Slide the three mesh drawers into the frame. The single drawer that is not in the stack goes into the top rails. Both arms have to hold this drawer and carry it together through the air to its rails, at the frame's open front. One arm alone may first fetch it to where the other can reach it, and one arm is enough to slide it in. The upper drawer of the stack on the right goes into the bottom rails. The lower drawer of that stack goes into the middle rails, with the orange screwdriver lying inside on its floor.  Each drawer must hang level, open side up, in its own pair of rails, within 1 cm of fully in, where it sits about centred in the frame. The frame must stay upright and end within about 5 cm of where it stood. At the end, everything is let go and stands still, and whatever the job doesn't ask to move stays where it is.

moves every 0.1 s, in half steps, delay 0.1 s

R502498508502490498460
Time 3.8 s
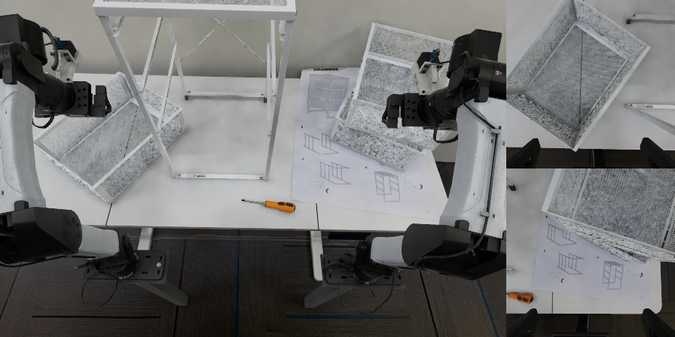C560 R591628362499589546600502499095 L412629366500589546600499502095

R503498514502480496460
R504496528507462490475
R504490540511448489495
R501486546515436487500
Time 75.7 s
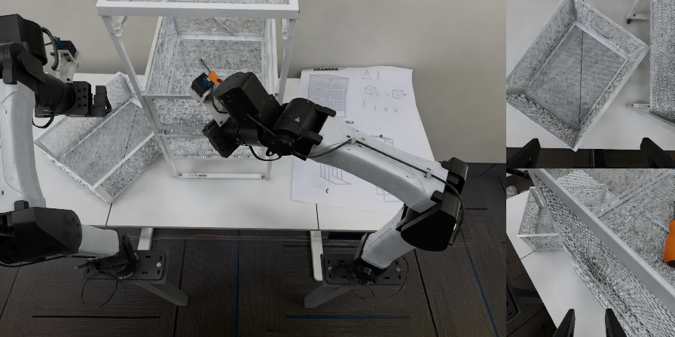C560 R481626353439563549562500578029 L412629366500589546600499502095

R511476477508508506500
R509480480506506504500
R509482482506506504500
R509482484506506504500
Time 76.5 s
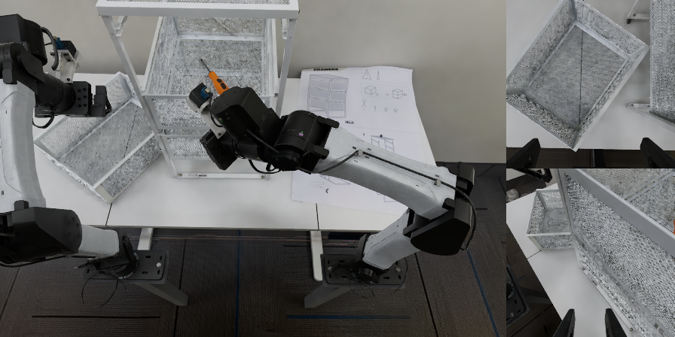C560 R481625346439561550563499578029 L412629366500589546600499502095

R512484497504504502500
R512484497504504502500
R512484497504504502500
R510486497
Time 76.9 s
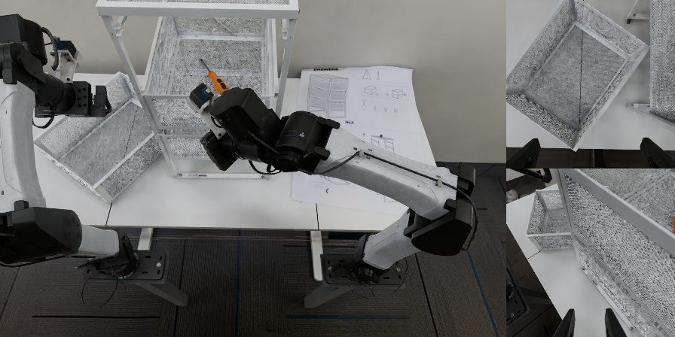C560 R481624346439561551564499577029 L412629366500589546600499502095

R506490498
hold
R500504502
R498504500
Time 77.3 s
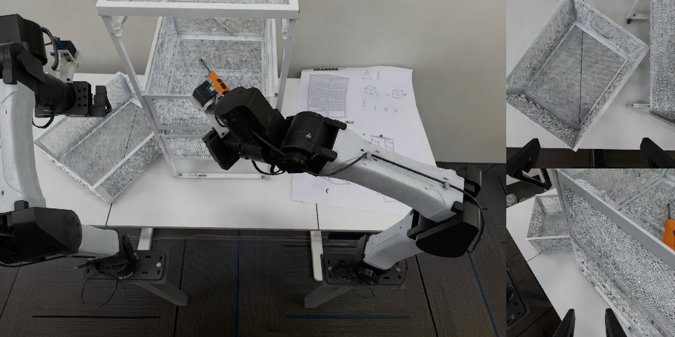C560 R483622346439559553565499576029 L412629366500589546600499502095

R498504500
R498504500
R498504500
R498504500
R498504500
R498504500
R498504500
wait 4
L486510497498490500460
L472520496496482498460
L446542491490464495474
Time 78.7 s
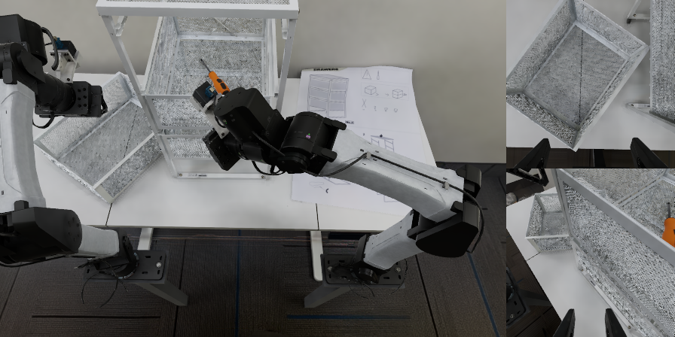C560 R483622346439559553565499576029 L411629366500589545600499503066

L425556486488450495495
L413564483488440495500
L411568485488438497500
L409568485490436497500
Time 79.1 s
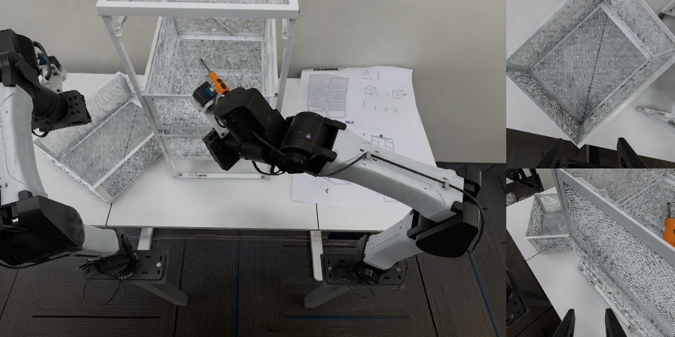C560 R483622346439559553565499576029 L401638362493592538596497526051

L407570485490434497500
L407578483490434497500
L409582483490434497500
L413592485490434497500
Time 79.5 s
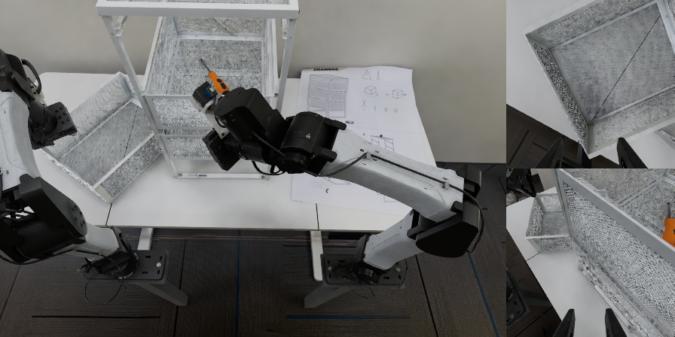C560 R483622346439559553565499576029 L388650359485595527583497555051

L413600487490434497500
L430588492492446498500
L448572497494456500500
L468538502498472502500
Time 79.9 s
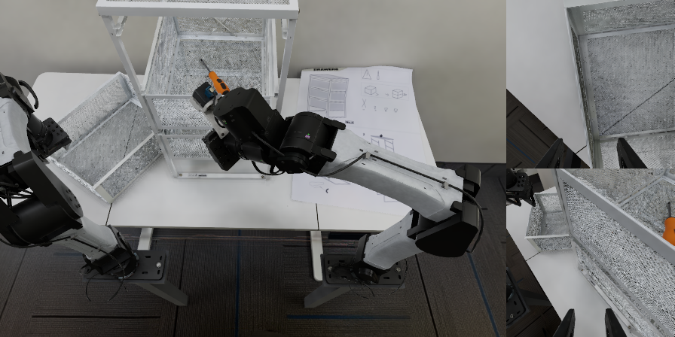C560 R483623346439559553565499576029 L377665356482597516564499577051

L480518501500484504500
L486508497500490504500
L490508491498492502500
L493508490496492500500
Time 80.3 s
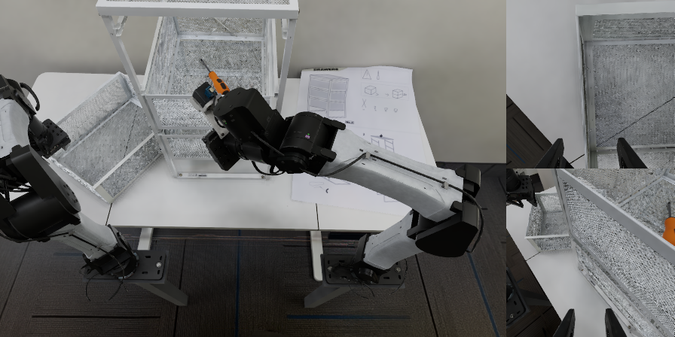C560 R483623346439559553565499576029 L375667358480597516559499581051

L495508488496494500500
L497508490496496500500
L498508492
L500504496
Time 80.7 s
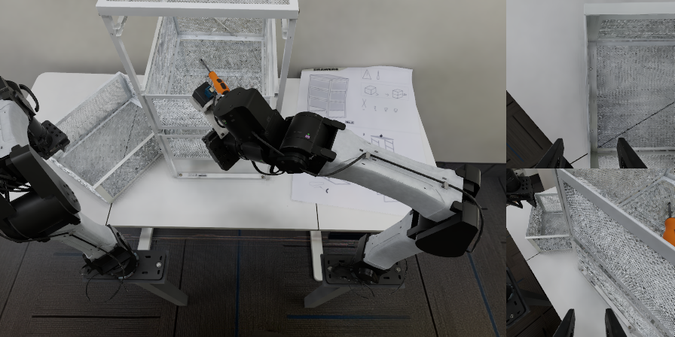C560 R482623346439559553565499576029 L374668357480597515557499582051

hold
hold
hold
L498516500
L494532500
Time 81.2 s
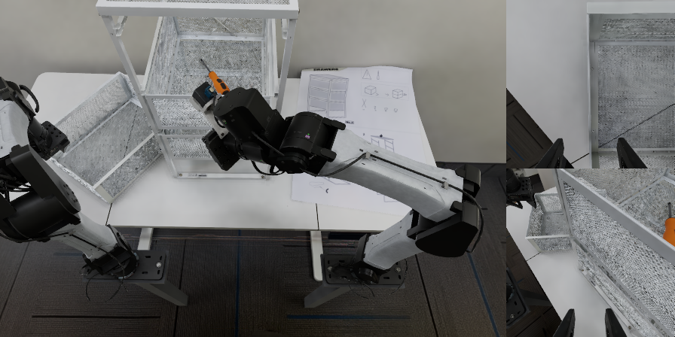C560 R482623346439559553565499576029 L374668357479597514556500583051

L492546502
L490548505
L489540511
L489530515506502504500
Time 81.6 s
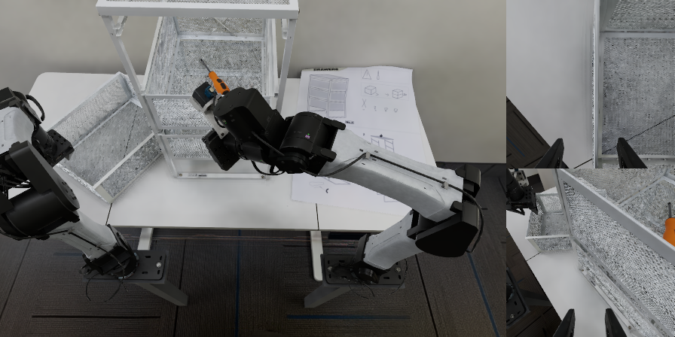C560 R482623346439559553565499576029 L374676355481598511555501583051

L489516515506502504500
L491514514506502504500
L493512512
L493516510
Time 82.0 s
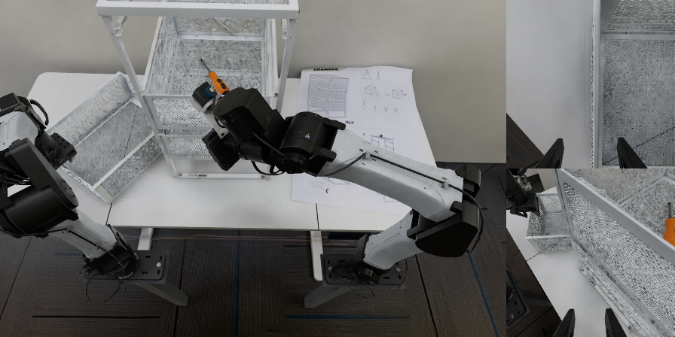C560 R482623346439559553565499576029 L373680356480597512555501583051

L493516510
L494516508
L496514508
L496510506
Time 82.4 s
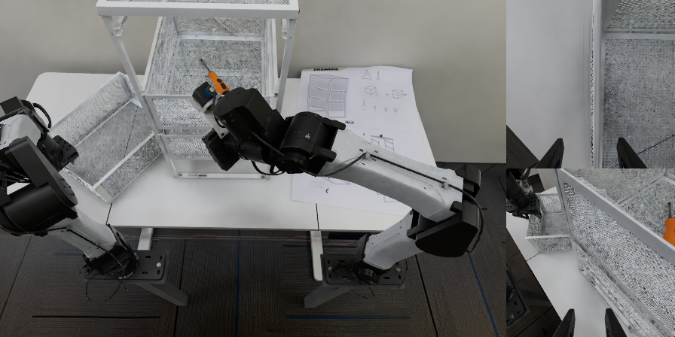C560 R482623346439559553565499576029 L373683356480597513555501583051

L496504508
L496500508
L496498506
L498498504
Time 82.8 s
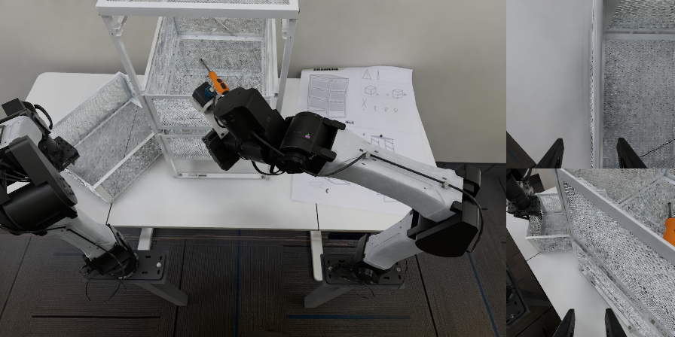C560 R482623346439559553565499576029 L372684356480597513555500583051

L498498504
L498498504
hold
hold
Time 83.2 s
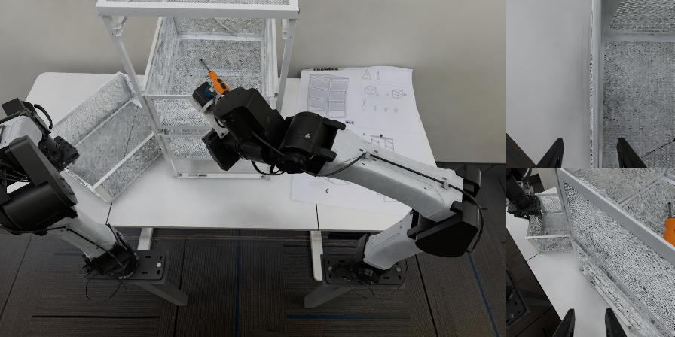C560 R482623346439559553565499576029 L372684357479597514555500583051

hold
L500500502500502500460
L500500500500502500460
L500500500500500500468
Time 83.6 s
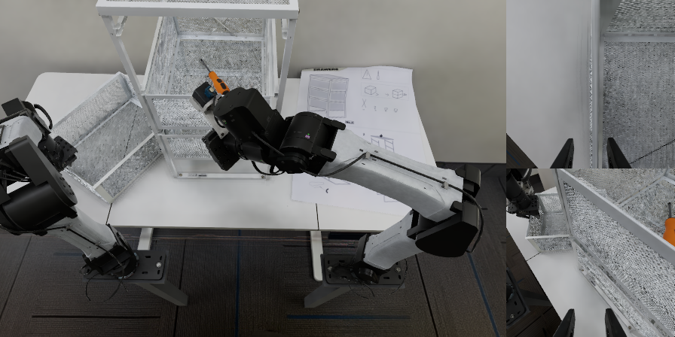C560 R482623346439559553565499576029 L372684357479597514556500583022

L500498500500500500488
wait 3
L509500486500492500498
L516500473500486500498
L529500452500476500498
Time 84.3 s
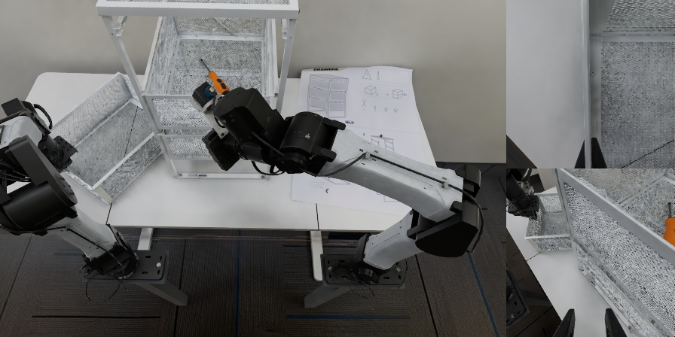C560 R482623346439559553565499576029 L372684357479597514556500583003

L542500434498466498498
L550500425498460498498
L554500425498458496498
L556500425498456496498
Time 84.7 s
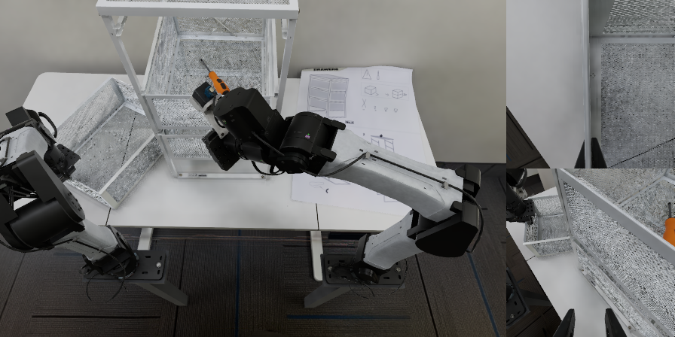C560 R482623346439559553565499576029 L376684349476596512546500589003

L556500427498454496498
L558498429498454496498
L558498429498452496498
L558498431498452496498
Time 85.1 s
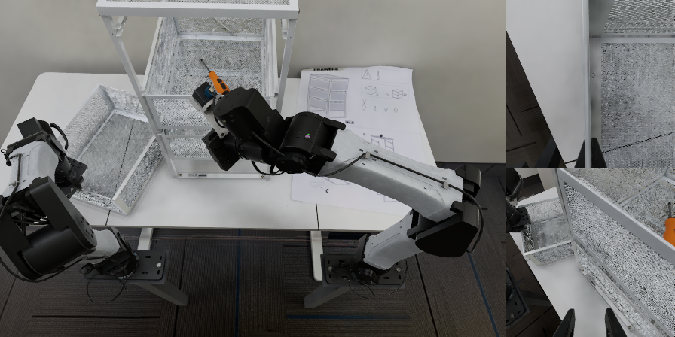C560 R482623346439559553565499576029 L384684339475596508530500595003

L558498433498450498498
L558498437500450498498
L553498441500452500498
L537498452500460500498
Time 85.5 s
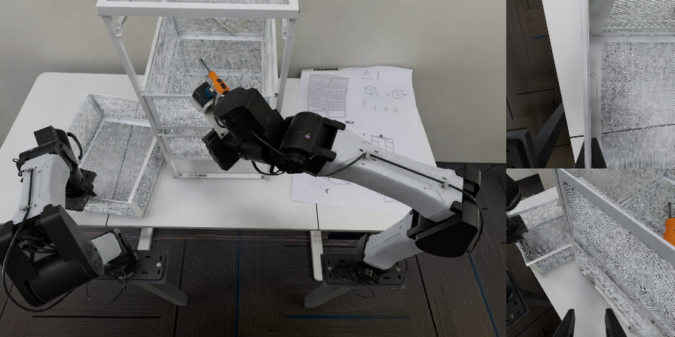C560 R482623346439559553565499576029 L393684331475597503513500599003

L530498458500462500498
L526498463500466500498
L526498465500468502498
L524498467500470502498
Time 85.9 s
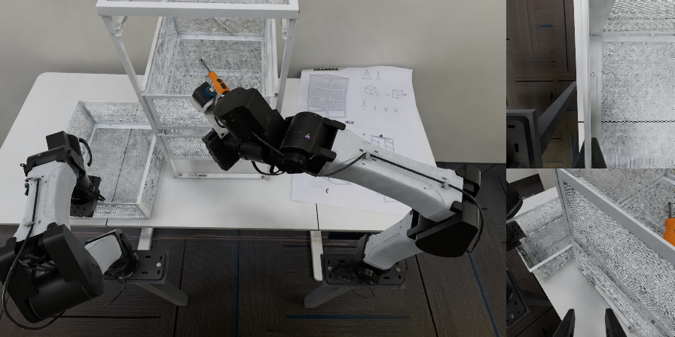C560 R482623346439559553565499576029 L398684327475597500500500600003

L518498473500474502498
L515498475500476502498
L515496477500478502498
L517498477500478502498
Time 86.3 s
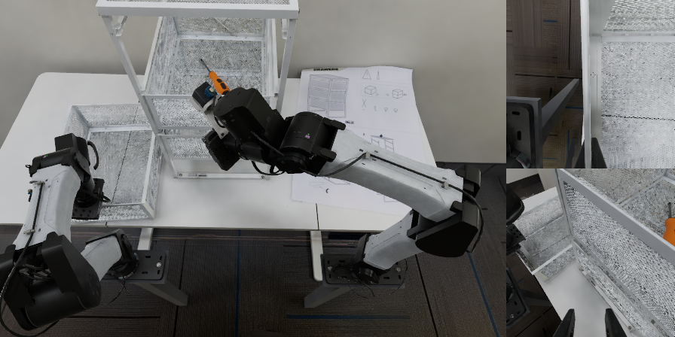C560 R482623346439559553565499576029 L401684325475597498493500600003

L517498475500478502498
L511496477500480502498
L507496480500484502498
L503496484500486502498
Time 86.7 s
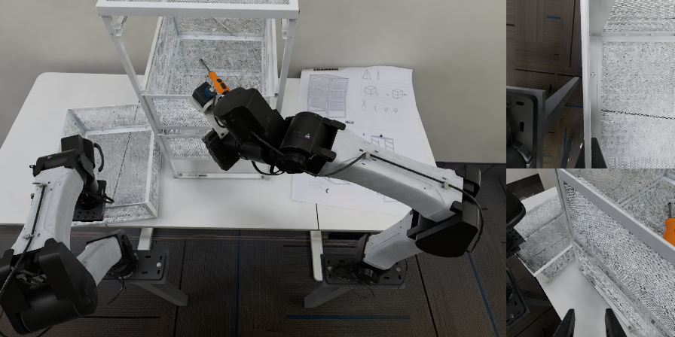C560 R482623346439559553565499576029 L403684323475597497488500599003

L501496486500488502498
L501496488500490502498
L501496488500490502498
L501496490500492502498
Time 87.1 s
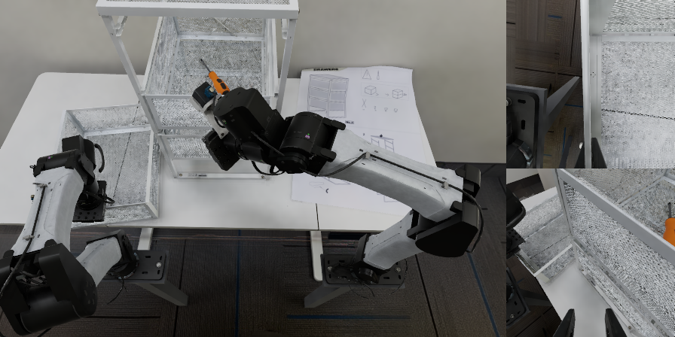C560 R482623346439559553565499576029 L403684323476597496486500599003

L500498492500494502498
hold
hold
L496498502
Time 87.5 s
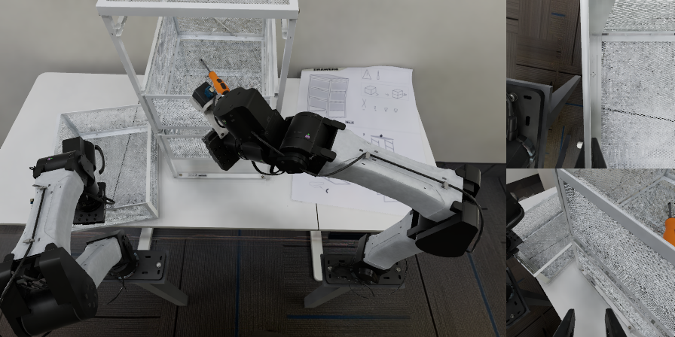C560 R482623346439559553565499576029 L404684321476597495482501598003

L496498502
L496498502
L496498502
L496498502
L496498502
L496498502
L496498502
L496498502
L496498502
L496498502
L496498502
L496498502
L496498502
L496498502
L498500502
R500500500500500500520 L498500502500500502540
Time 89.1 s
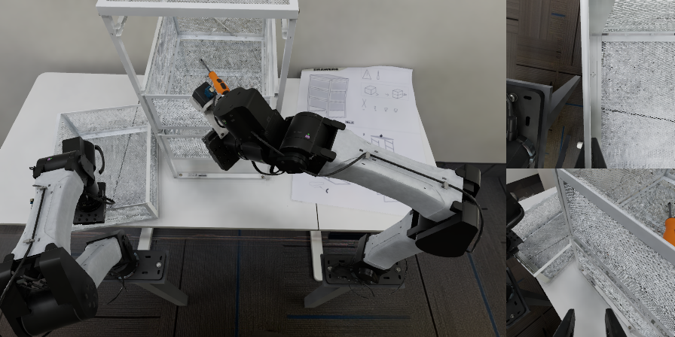C560 R482623346439559553565499576029 L404684321476597495482500598003

R500500500500500500520 L498500502500500502540
R500500500500500500511 L504500502500500498529
L514504503500500492500
L516506501501500490500
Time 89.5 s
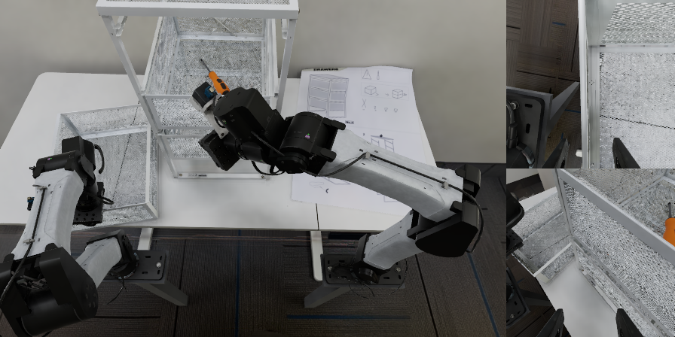C560 R482623346439559553565499576049 L401683321471595495482500598044

L516506501501500490500
L514506499501500490500
L512504499500500492500
L508478500
